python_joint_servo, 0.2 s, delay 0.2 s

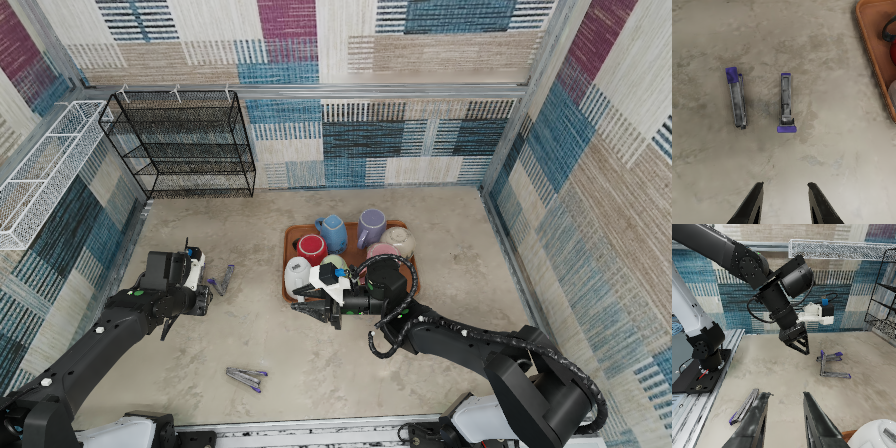R joints 37 78 34 37 -48 -5, 223 16 229, 9 99 -7, 100 -9 0, 27. L joints -8 70 44 -31 0 0, 305 262 109, 53 -8 -84, -14 -99 1, 35. Camera -123 -58 883, 64 -1 -77, -3 -100 -2
right.servo_j([0.638, 1.360, 0.597, 0.654, -0.836, -0.093])
right.gripper.move(0.027)
left.servo_j([-0.133, 1.214, 0.765, -0.544, 0.007, 0.008])
left.gripper.move(0.035)

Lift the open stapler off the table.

right.gripper.move(0.028)
left.servo_j([-0.139, 1.250, 0.286, 0.358, -0.004, 0.000])
left.gripper.move(0.036)
